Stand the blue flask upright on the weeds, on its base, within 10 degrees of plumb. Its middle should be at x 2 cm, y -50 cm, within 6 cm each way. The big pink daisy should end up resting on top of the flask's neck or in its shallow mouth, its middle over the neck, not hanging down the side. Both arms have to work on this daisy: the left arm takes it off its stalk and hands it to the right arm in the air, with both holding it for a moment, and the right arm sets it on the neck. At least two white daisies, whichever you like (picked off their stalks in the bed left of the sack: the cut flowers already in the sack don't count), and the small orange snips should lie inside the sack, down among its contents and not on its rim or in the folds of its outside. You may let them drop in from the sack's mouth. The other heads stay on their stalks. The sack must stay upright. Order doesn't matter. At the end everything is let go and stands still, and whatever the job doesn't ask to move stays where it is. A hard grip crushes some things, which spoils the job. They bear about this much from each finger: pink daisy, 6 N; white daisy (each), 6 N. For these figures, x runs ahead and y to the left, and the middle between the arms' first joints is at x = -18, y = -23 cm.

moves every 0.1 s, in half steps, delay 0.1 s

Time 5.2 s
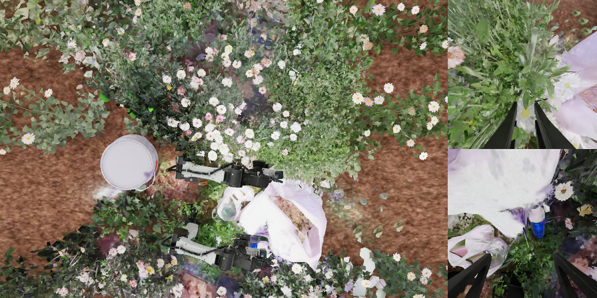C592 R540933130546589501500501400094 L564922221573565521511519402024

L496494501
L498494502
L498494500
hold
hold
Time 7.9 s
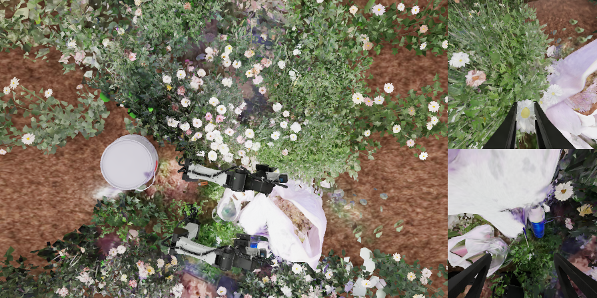C592 R540933130546589501500501400094 L567911218573564522514518403024

L501508492
L501508492
L501508492
L501506494
L499502496
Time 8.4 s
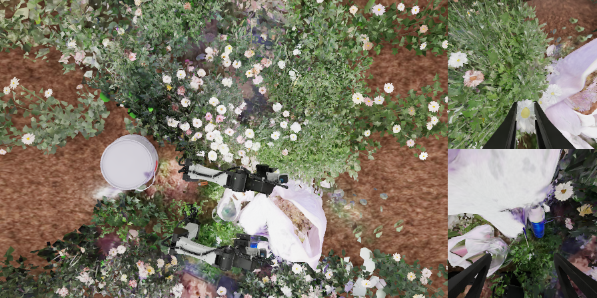C592 R540933130546589501500501400094 L567911217573565522513518403024

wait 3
L511494482499508494500
L522490465496514489500
L546484421491528480500
L571478384487540471500
L587482349482552466500
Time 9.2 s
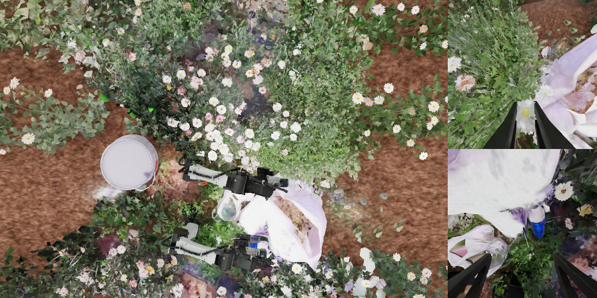C592 R540933130546589501500501400094 L569910212576563517507517402024

L598486332480558466500
L603496327479560468500
L603500327479558472500
L601512331479554478500
L600518335480552484500
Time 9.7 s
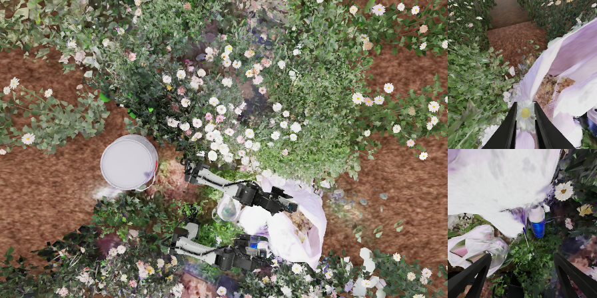C592 R540933130546589501500501400094 L584913183583553486478509403024

L594512348480548486500
L583506362480544488500
L563494397482532487500
L548486425486524487500
L526480456490516488500
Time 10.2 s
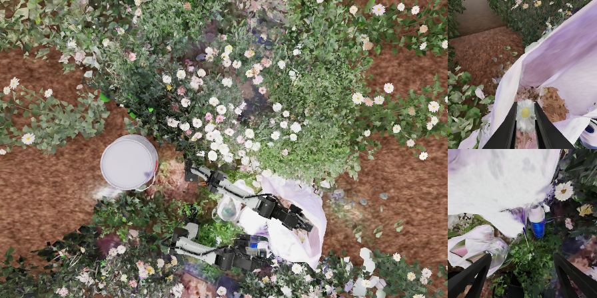C592 R540933130546589501500501400094 L601922159578551464457502410024

L515476472492512488500
L503484482493510493500
L503484484493508493500
L505486485493508493500
L505484485493508493500
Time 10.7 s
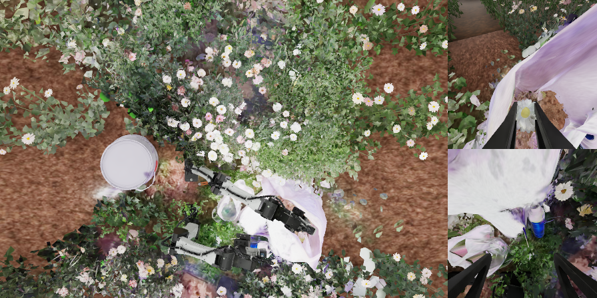C592 R540933130546589501500501400094 L604921156578549461455502411024

L504486487495508495500
L504492490497506495500
L503494494
L504498499
hold
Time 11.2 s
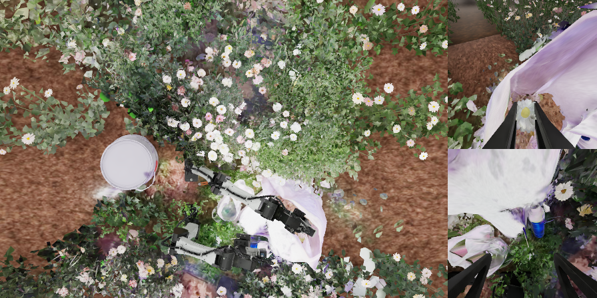C592 R540933130546589501500501400094 L604919154578545457451500413024

L502506502
L502508502
L502508502
L501508504
L502508502
L502508502
L502508502
L502508502502498502512
L502506502502498502512
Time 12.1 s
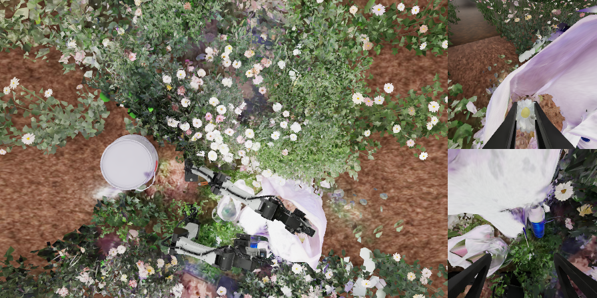C592 R540933130546589501500501400094 L604919154578544456451501413026

L502506502502498502508
L500506502
L499502504
L497498504
L497498504
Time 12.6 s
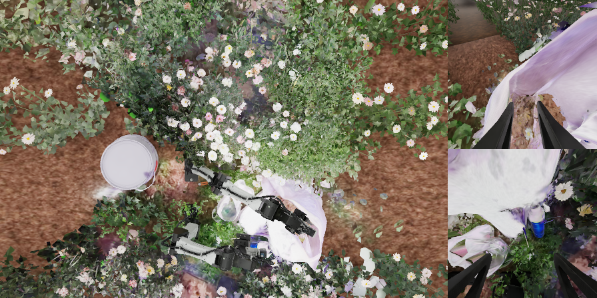C592 R540933130546589501500501400094 L604920153578545456451501413036

L497498504
L498498502
L498496502
L498494502
L498494502
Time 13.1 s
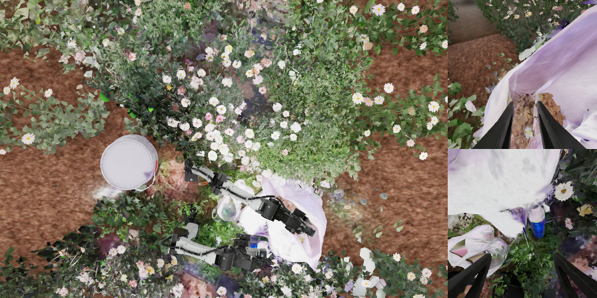C592 R540933130546589501500501400094 L604920154578546457451500413036

L500494502
L500494502
L500494502
L500494500
L500494500
L500494502
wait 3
L494496513500494500500
L487494526500490500500
L461492560503478505500
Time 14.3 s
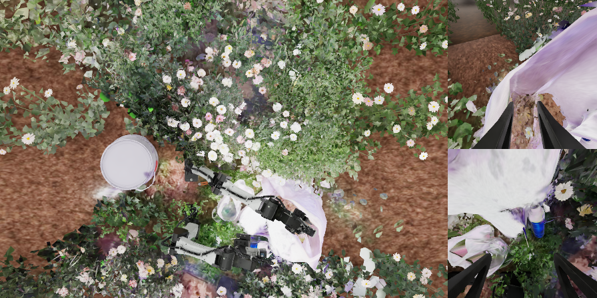C592 R540933130546589501500501400094 L604921154578547458452501412036

L436474588503468505500
L408442618502458502500
L393428638502452500500
L385442648504446503500
L384472650505442507500
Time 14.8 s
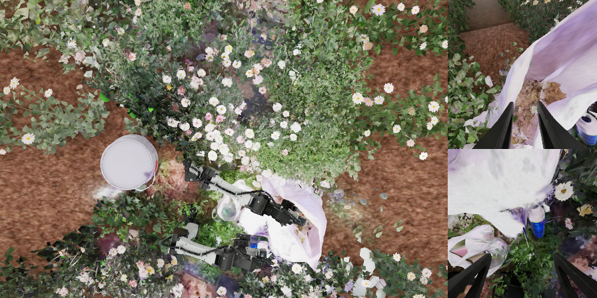C592 R540933130546589501500501400094 L591919170581553475469503405036

L386498644504438511500
L386512643504436513500
L382518642502434511500
L376520643503432509500
L379520633503436507500
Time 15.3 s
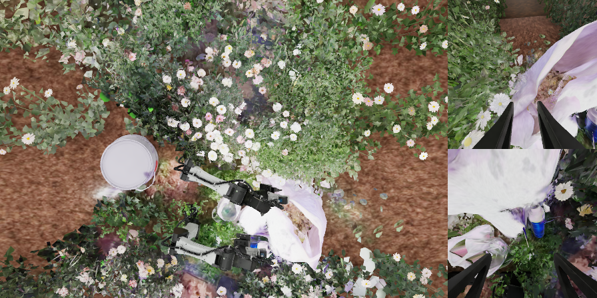C592 R540933130546589501500501400094 L567916196582557508506505400036

L385520622503440505500
L416518589501456504500
L441516561501472504500
L465514537501482504500
L475516524503488505500
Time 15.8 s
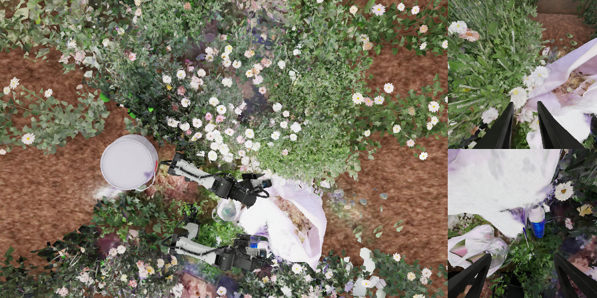C592 R540933130546589501500501400094 L554917210578557526528505404036

L480514521503492505500
L480512519504494503500
L483512517504494503500
L483510517504494503500
L485502514
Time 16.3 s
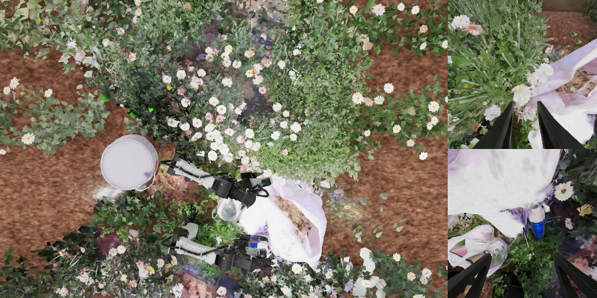C592 R540933130546589501500501400094 L553918211577558528530506405036

L490500510
L493502507
L497504504
hold
hold
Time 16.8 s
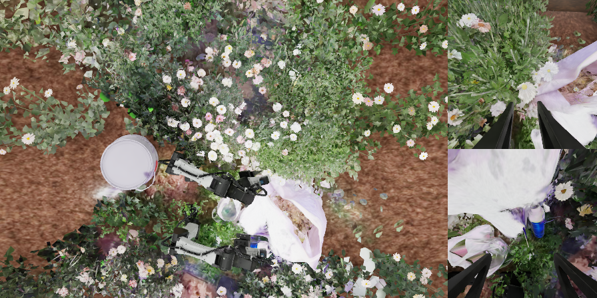C592 R540933130546589501500501400094 L551918212576558530532507405036

hold
L514506498498502498500
L529510499499504496500
L549520500497506493500
L567520498496510489500
L563524497495510491500
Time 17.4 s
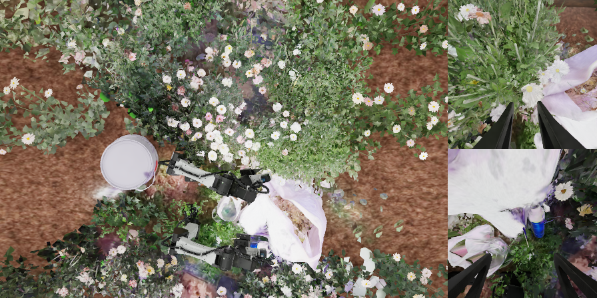C592 R540933130546589501500501400094 L553922215574559533535509407036

L554524495495508495500
L543512487495510495500
L536506480494510497500
L533504475496512497500
L529504475496510497500
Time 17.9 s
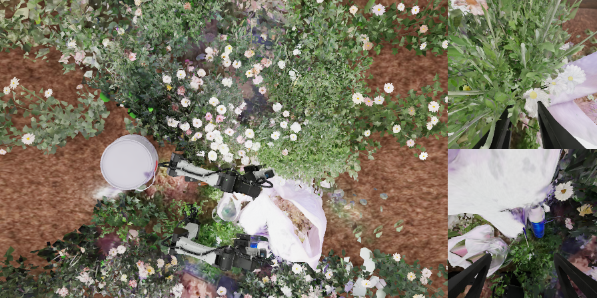C592 R540933130546589501500501400094 L557926219574558534536508407036

L528502477496510497500
L526502476496510497500
L523502482496508497500
L515498486496506497500
L507494493
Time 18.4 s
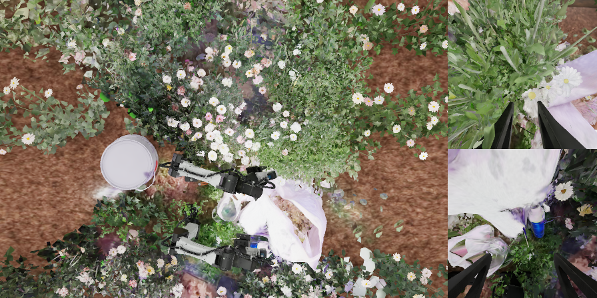C592 R540933130546589501500501400094 L560927217575559531534507406036

L503494496
L500496498
hold
hold
L500496502
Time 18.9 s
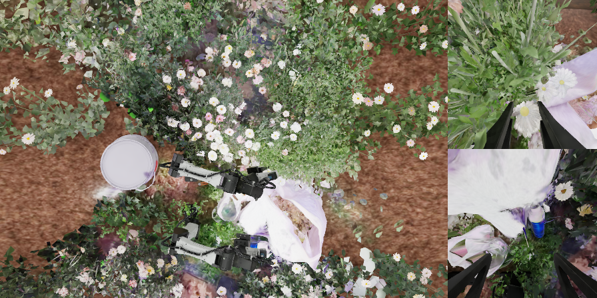C592 R540933130546589501500501400094 L561927216576558530532506406036

hold
hold
L500496502
L500496502
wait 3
L498500502502500500490
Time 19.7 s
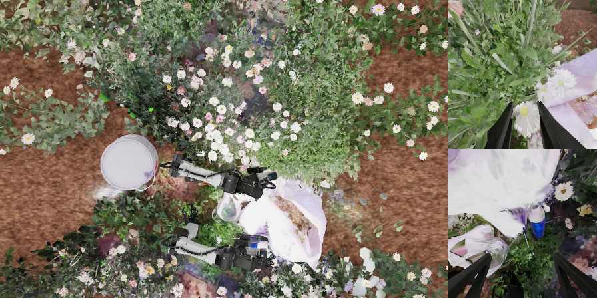C592 R540933130546589501500501400094 L561926216576558529532506406036

L498500502502500500490
L500500502502500500495
hold
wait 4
L498500502500500500495
L498500502500500500495
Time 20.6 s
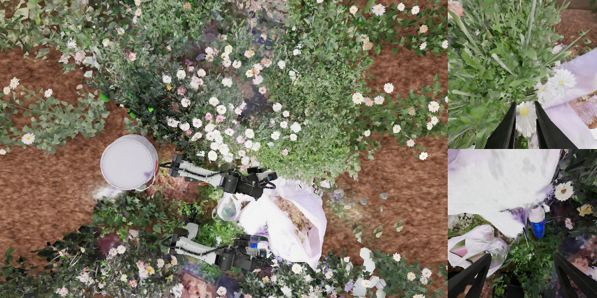C592 R540933130546589501500501400094 L561926216576558529532506405026

L500500500
hold
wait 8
L498494498500498502500
L499488494501498504500
L502472486501498504500
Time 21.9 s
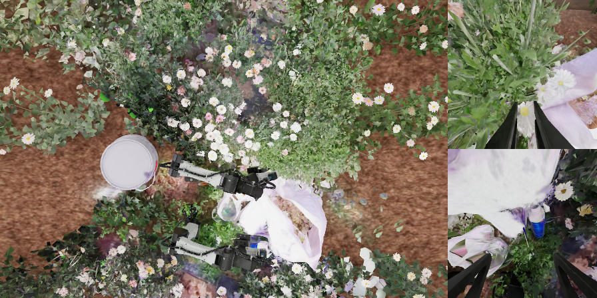C592 R540933130546589501500501400094 L561926216576558529532506405023

L501466480505496509500
L504466476503498507500
L513456472498500498500
L510456477494500489500
L500476488495498493500
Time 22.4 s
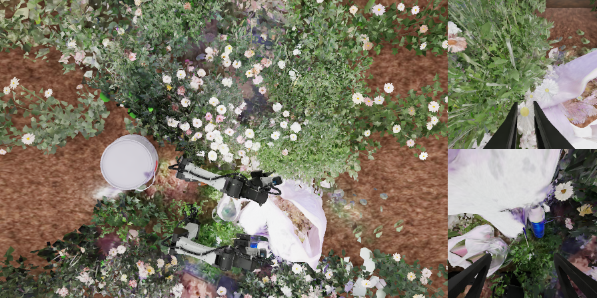C592 R540933130546589501500501400094 L564918212576558530531508405023

L496504497
L496510497
L496510499
L496510499
L496510499
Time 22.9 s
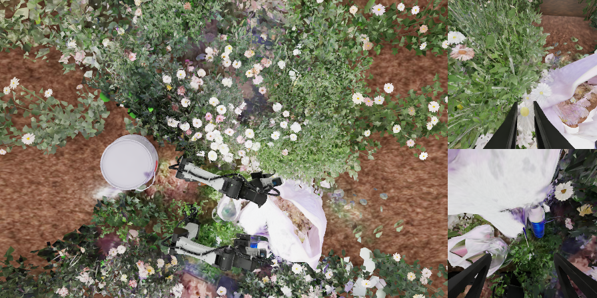C592 R540933130546589501500501400094 L564915211577557529532505405023

L498510500
L498510502
L498508502
L498504502
hold
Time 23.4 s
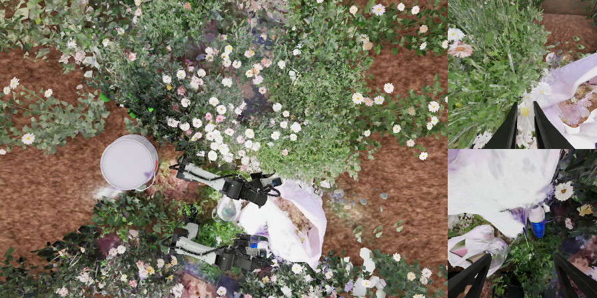C592 R540933130546589501500501400094 L564916211576557530533506406023

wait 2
L511496484500510498500
L522492465501520496500
L546484423504542490500
L569474382503564484500
L590468347500582478500
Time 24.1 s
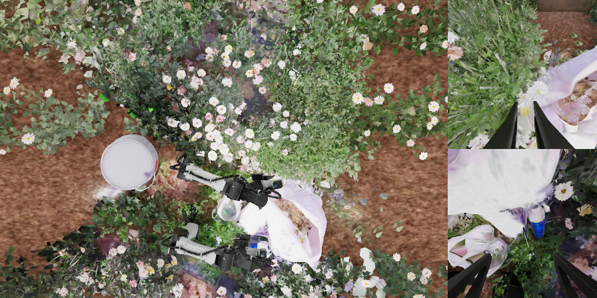C592 R540933130546589501500501400094 L566917207578558525525509404023

L596460332499590473500
L599458326495588473500
L600454324490584474500
L601462331484576477500
L600474337481568480500
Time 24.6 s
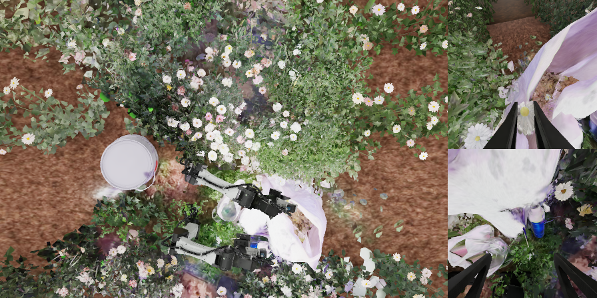C592 R540933130546589501500501400094 L586919178583554486479508403023

L589488351480558486500
L581494360482552489500
L563484393484540487500
L546476423486528485500
L520474455490520488500
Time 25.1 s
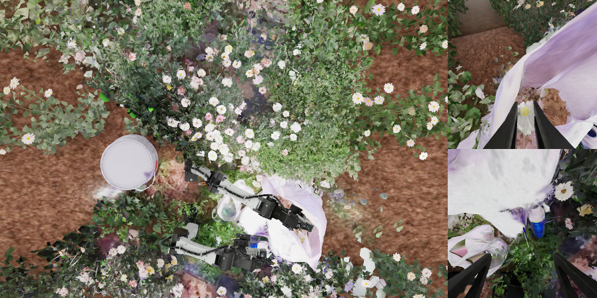C592 R540933130546589501500501400094 L603923159579550465459502409023

L505474470493516491500
L498478477495516493500
L500482478495514493500
L499488480497514495500
L499492480497514495500
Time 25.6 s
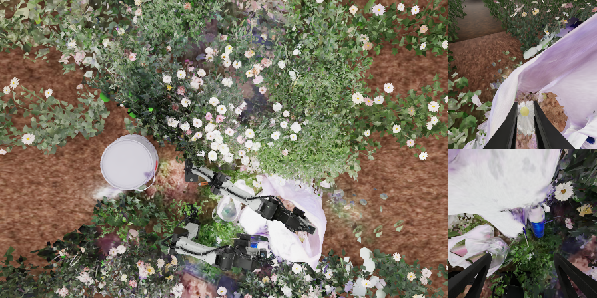C592 R540933130546589501500501400094 L604921156580547462457501410023

L499492482496512497500
L500492488496508497500
L503492492496504497500
L502496498
L502494500
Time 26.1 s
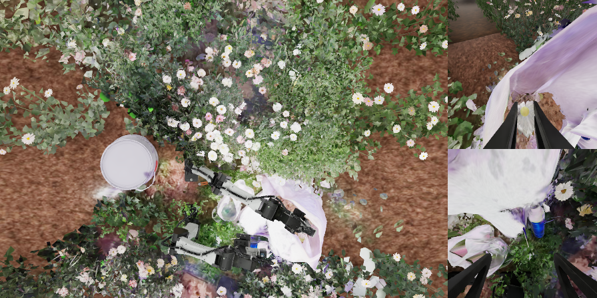C592 R540933130546589501500501400094 L604920154577547457451500413023

L504494503
L504494503
L504494503
L504494503
L504494503
L504496503
L502498502
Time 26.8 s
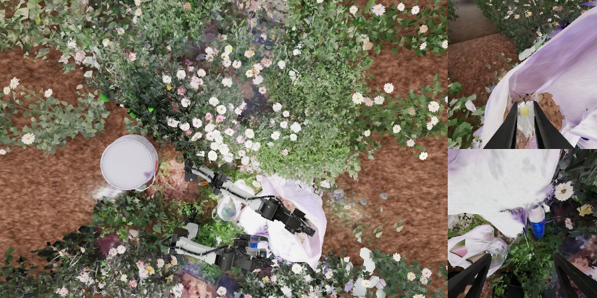C592 R540933130546589501500501400094 L604920154578546457451500413023

hold
hold
L500502502500498500514
L500502502502500500514
L500504502502500500508
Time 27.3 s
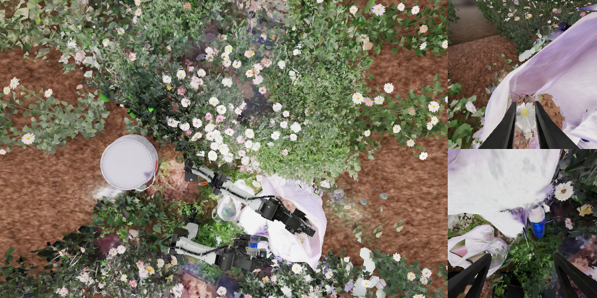C592 R540933130546589501500501400094 L604919153578545456451500413032

L499504504
L498504502
L498504502
L498504502
L498504502
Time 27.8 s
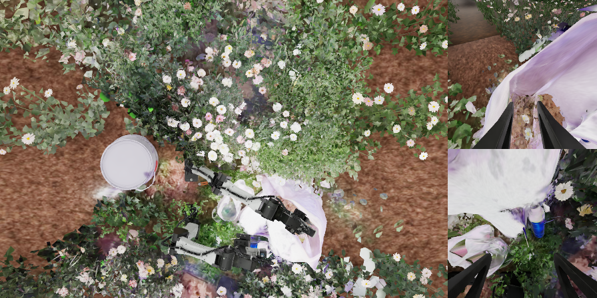C592 R540933130546589501500501400094 L604919153578545456451500413036

hold
hold
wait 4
L486490508498498498500
L477480514
R501506496506514503489 L442458532497496495500
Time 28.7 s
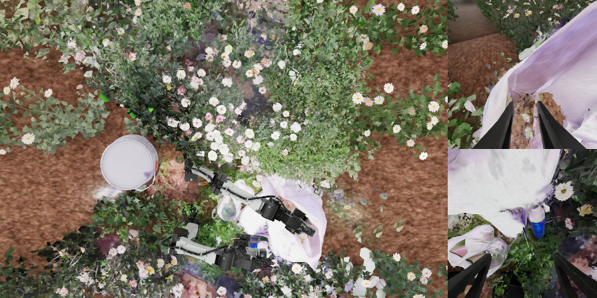C592 R540933130546589501500501400094 L604923154577548457451500413036

R502514490511528506489 L412418550492494486500
R503532480526558513494 L377396568493492484500
R507550471537584521500 L365376578491490482500
R511568461546604528500 L366382582491488482500
R510576457551614531500 L368408583494486489500
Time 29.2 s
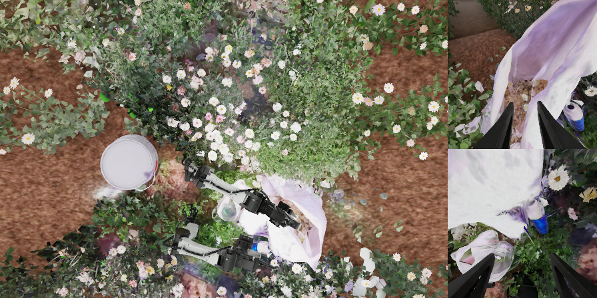C592 R541936128541591501475512404084 L584915164577548458452501412036

R507576459551618533500 L373434588495484495500
R507574463553618534500 L377446590498482500500
R508572467555618532500 L378448594498480500500
R505574468557618532500 L378442596496480497500
R503572470557618532500 L381442603497476495500
